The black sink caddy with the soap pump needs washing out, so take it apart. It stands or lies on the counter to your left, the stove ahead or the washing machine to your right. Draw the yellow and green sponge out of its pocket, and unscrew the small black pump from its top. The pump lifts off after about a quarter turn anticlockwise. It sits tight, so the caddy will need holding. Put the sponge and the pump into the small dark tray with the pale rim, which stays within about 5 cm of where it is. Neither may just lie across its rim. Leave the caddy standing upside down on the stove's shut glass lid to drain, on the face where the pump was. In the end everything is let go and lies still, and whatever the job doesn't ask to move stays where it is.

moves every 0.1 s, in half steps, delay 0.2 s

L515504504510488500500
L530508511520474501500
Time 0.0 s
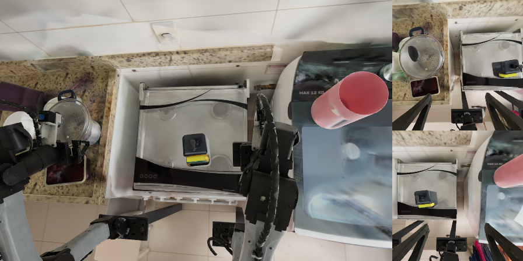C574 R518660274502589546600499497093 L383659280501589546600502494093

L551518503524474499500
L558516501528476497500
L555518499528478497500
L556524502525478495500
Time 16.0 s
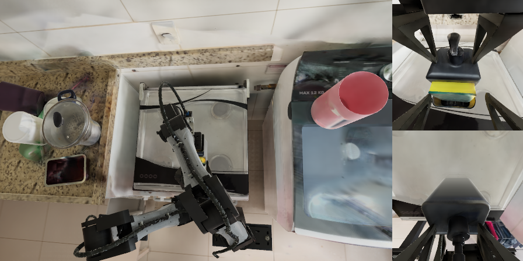C574 R462721284501600494600499500070 L465727271496544590600501504093

L489514504
L489512504
R500500500500500500460 L489512504496500502468
R500500500500500500460 L489512504496500502468
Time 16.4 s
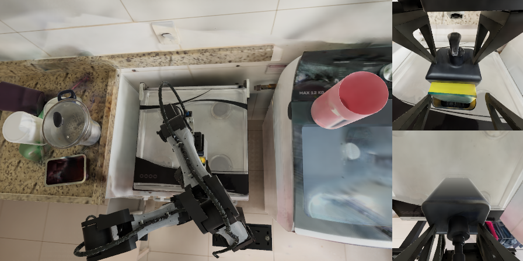C574 R462721284501600494600499500070 L464727272497544590600501503093

R500500497500500500460 L495510503497500500483
R500500497497500500469 L496506502
R500500497497500500472 L497504500
R500500497497500500472 L497502500
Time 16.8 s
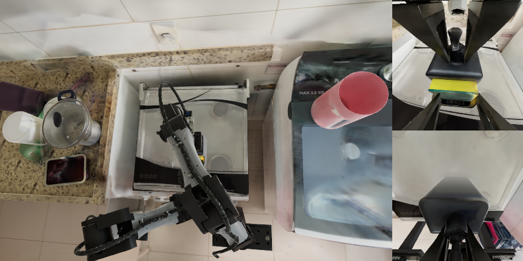C574 R462721285501600495600499500028 L464728272496545589600501503062

R500500497497500500472
hold
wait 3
R500500497497500500514 L497500500500500500532
R500500497497500500512 L497500500500500500532
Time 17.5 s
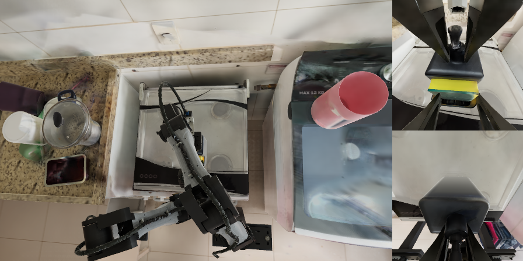C574 R462721285501600495600499500028 L463729272497546589600501503062

R501500498498500499511 L497498500500500500517
R503500503
R502500507 L503496500
R502500507 L503496500
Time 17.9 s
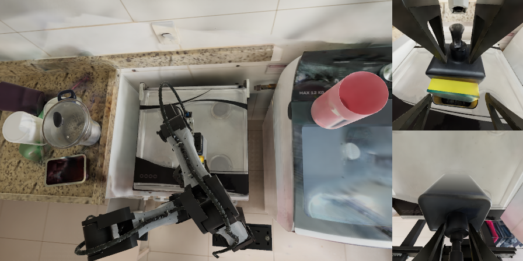C574 R462721284500600493600500500040 L463729272496546589600502504093

R502498510 L503494500
R501496514 L503494500501502498500
R502494520 L501492498501504498500
R505494522 L500490497501506498500
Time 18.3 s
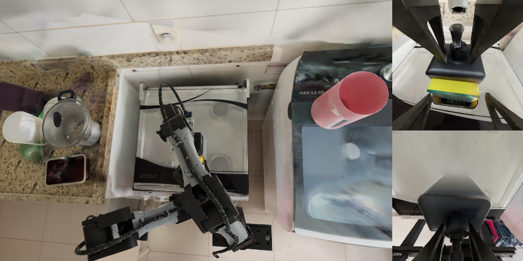C574 R461721284500600493600500500040 L463729272496546589600502503093

R506494515 L501488498
R507496511 L506482499504506495500
R508496512 L507480501502506494500
R507496511 L506480499502506494500
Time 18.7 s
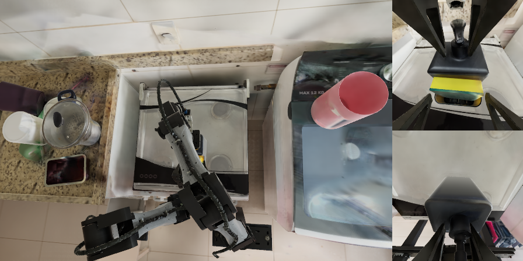C574 R460720286500600493600500501040 L461730272497546589600505501093

R507498511 L506478499502508494500
R507498511 L504478501504508493500
R507498511 L504480501504508493500
R507498511 L506480502504508493500
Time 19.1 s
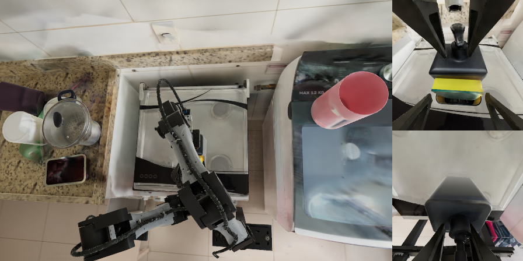C574 R460720286500600492600500501040 L461729271499545589600505498093

R506498508 L507478501502508494500
R505500507 L506478502502506494500
R502498504 L506480502501504493500
R500498503 L506484502501504493500
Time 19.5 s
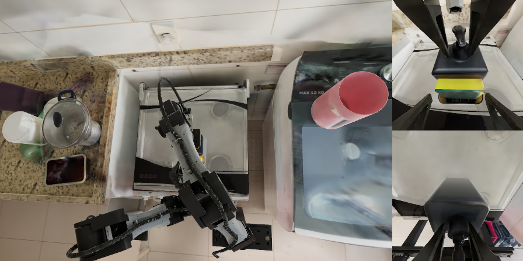C574 R461720287501600493600499500040 L460728271502544590600505495093

L506486502501502493500
R500498503502500501460 L507486501501502493500
R499498502502500501460 L509486502501502493500
R499498502502500501472 L507486504501500493500
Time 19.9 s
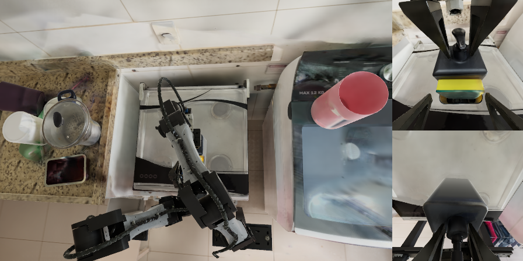C574 R461720287501600493600499500034 L460728271504544590600505493093

R497498500502500501472 L506488502502500494500
R497500500502500501472 L504494501
R498500499
hold
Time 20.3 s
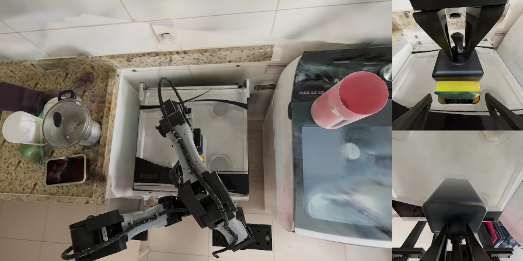C574 R461720287501600494600499500028 L460726271505544590600503493093

hold
hold
L500500500
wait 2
L497500500
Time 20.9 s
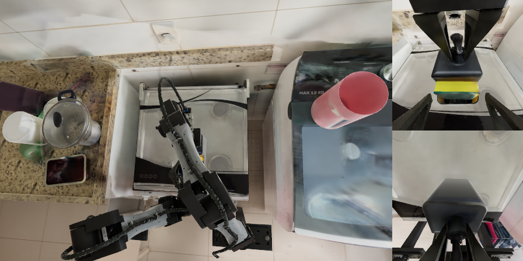C574 R461720287501600494600499500028 L461726271505544590600502493093

L497500500502502501500
hold
L496502502
hold
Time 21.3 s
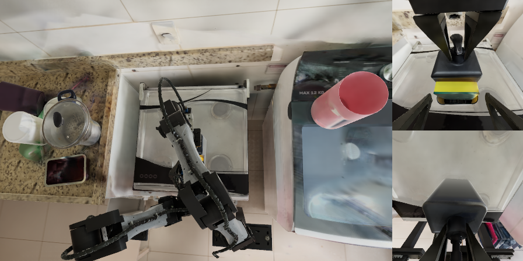C574 R461720287501600495600499500028 L461726271506543590600502493093

L496502502
L494502501502500501500
L494502501
L496502502
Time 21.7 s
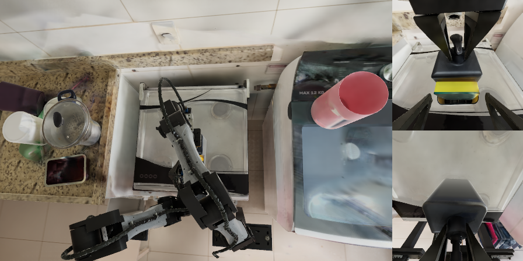C574 R461720287501600495600499500028 L461726271506543590600502492093

L496502502503502500500
L496502502
L497502503
L502502507
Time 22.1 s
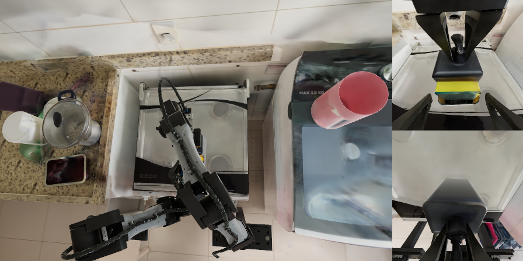C574 R461720287501600495600499500028 L460726271507542590600503491093

L502504510
L503508513
L503514513
L505518512
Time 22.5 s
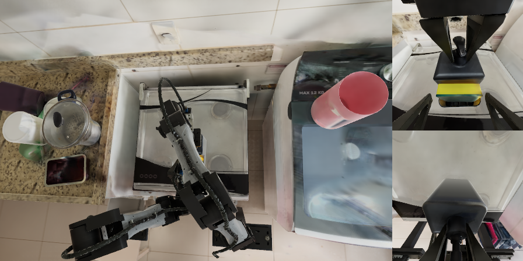C574 R461720287501600495600499500028 L460725273507541591600502492093

L507520514
L509518515
L510516513
L512514510
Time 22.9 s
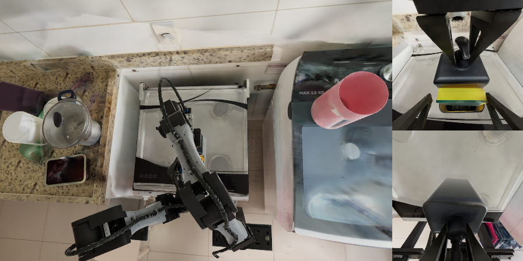C574 R461720287501600495600499500028 L459726275505540591600503493093

L513512506
L513510503
L512508502
L512508502
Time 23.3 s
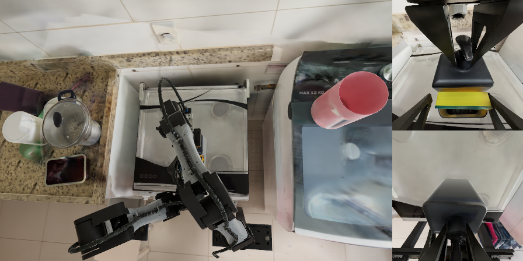C574 R461720287501600495600499500028 L459727276506541591600503493093

L510508500497502500468
L510508500497502500468
L506504499500502500483
L500504497499500502493
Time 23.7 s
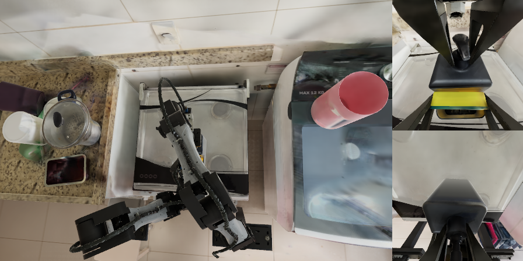C574 R461720287501600495600499500028 L460728277507541591600503492073

L500504497499500502493
L498504499499500502493
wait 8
L497494497
L497486495
L497474495
L495462493
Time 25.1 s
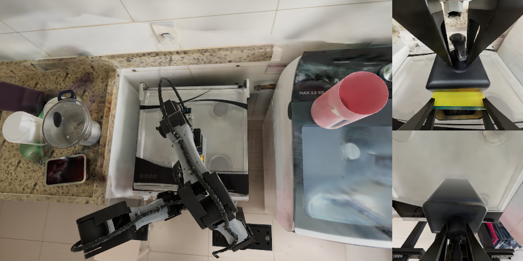C574 R461720287501600495600499500028 L460728277507541591600503491069

L498450493
L499440494
L498436496
L497436497
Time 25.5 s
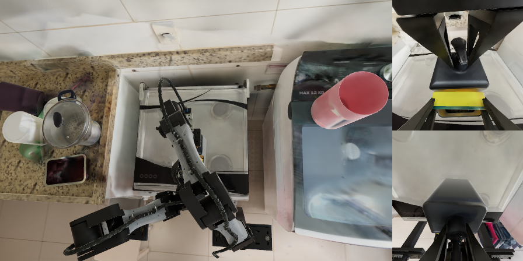C574 R461720287500600494600500500028 L460726276507544590600503491069

L497436497
L498434496
L495428493504498501490
L494424492
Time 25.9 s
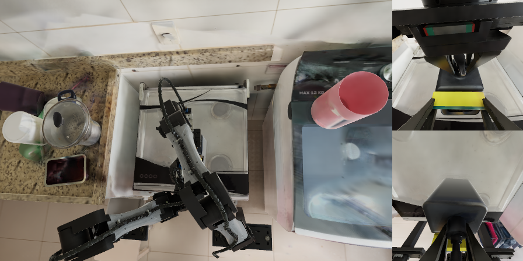C574 R461720287500600494600500500028 L460719276506544589600504491069

R500500503500500500532 L476422491504498498504
R502500504500500500532 L460424488505496497500
R500496503500500500527 L436438484498492490500
R500494503 L417454481491486485500
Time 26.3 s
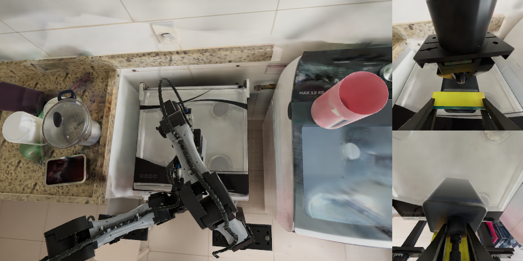C574 R461720287500600493600500500045 L459710275507545589600504491068

R499494504 L429478483489488488500
R499476504500500500500 L422490488486480486500
R500456503 L418498487481476482500
R498452506 L422498488481478482500
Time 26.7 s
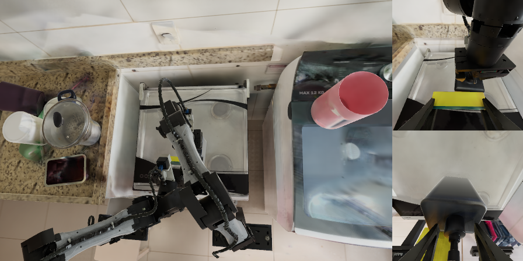C574 R462720286501600492600499500059 L449703272505548588600497496068

R497442510503500503533 L416496488481474482500
R498432512502502504533 L412500490480474483500
R497426513503502505517 L411506489481474485500
R498436522504506514500 L409506488481472485500
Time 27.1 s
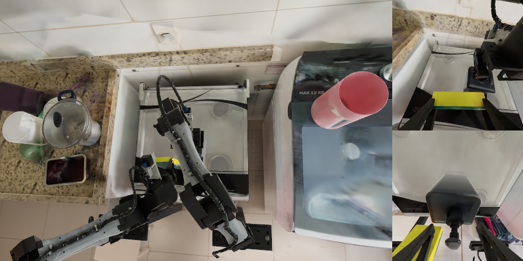C574 R462714286501600491600499500084 L438702272499555583599490508068

R500450526502510520500 L409510485480472486500
R499456533501512524500 L411512486479472488500
R496464543502514533500 L407514483479472488500
R492476548501514537500 L408518479479472488500
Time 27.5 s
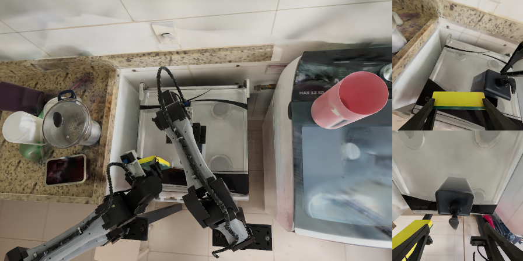C574 R463706289497600493600503496092 L424702271490564576596485525068

R490490546499514536500 L417518478480474489500
R487500551499514538500 L419518475480474489500
R480504556501516543500 L418518474480474489500
R478504555504514542500 L425516475483478489500
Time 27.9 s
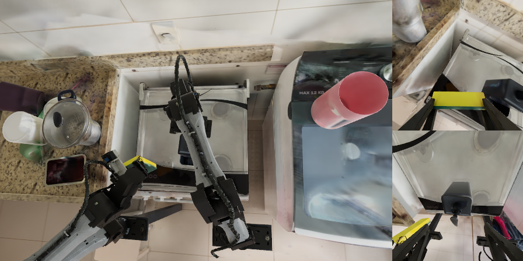C574 R465701295483598494598516486092 L409704270481572566589483543068

R477504559506516543500 L426514470482478488500
R475508562504518545500 L427514469480478486500
R476512555503518541500 L438510472483482489500
R477518556501520543500 L439504473486482486500
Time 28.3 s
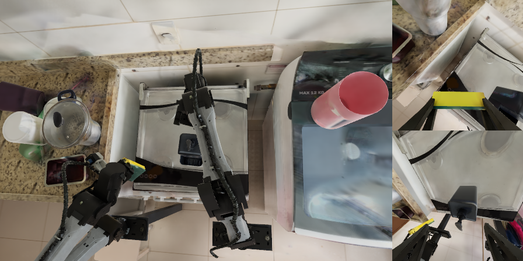C574 R465701301466594497592532478092 L395706267475580555578483560068

R477518559502522545500 L438498475487480484500
R478514555503518541500 L447492482491482485500
R480516559501520543500 L448482488493484484500
R479516563502520545500 L442474491494482482500
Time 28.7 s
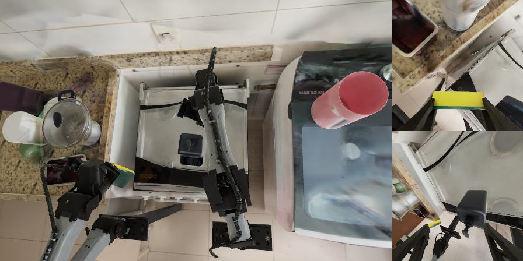C574 R465704307451587500583546468092 L382709261473587540564486575068

R480514556503518541500 L448474494497484485500
R485514560503518541500 L447472495497486485500
R486510561504520542500 L444472496497486482500
R486506561505518541500 L440466500500484484500
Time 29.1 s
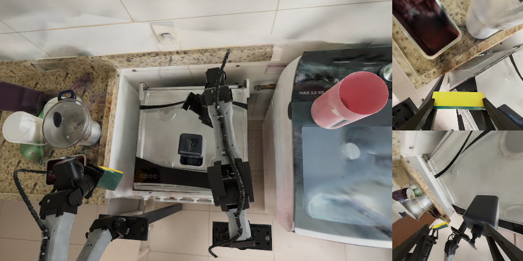C574 R465706313438579505570558459092 L372707258475592531550485585068

R489510561504518542500 L437464505500484484500
R490508562504518542500 L437466505500484484500
R492506560504518542500 L434466505500482484500
R495504560504516542500 L430470507498482483500
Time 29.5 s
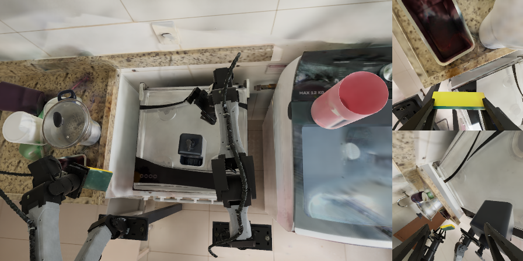C574 R465709320428568512556567451092 L361704257481595523535485592068

R496502561504516542500 L428472508498482483490
R497500560505514541500 L428474508497482485504
R501504552504512539500 L428482508496482483500
R503504549504510537500 L427488510492482481500
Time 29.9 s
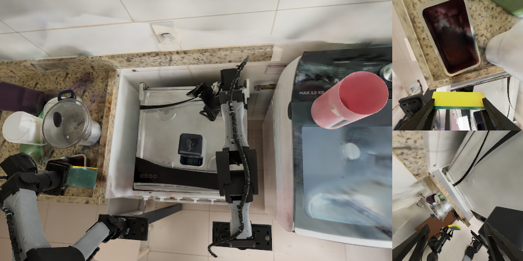C574 R466711326420557519539574445092 L347701258488598516519486597068

R504504542505508532500 L430492510491482482490
R502500533505504525500 L433504512490482481490
R498494522508500519500 L444508511488482483504
R494492516508498512500 L453510510488482483500
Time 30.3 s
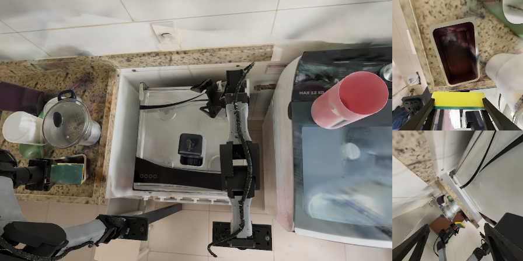C574 R467713332415546525524576440092 L332701261497600509506491599068

R495494512510496510500 L461508507489484485500
R495498509508496509500 L472504503492486488500
R495498509508496509500 L480502502494490492500
R496500507505496507500 L487502500495492493490
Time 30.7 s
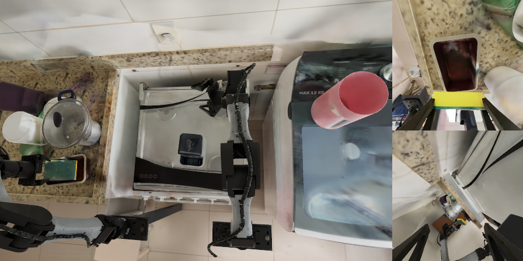C574 R467712333414543525522578441092 L324705263504600504498496600069

R499502504 L489502501495494496490
L489502501495494496504
R502494504 L487502500495492496500
R501492506 L487502500495492496500
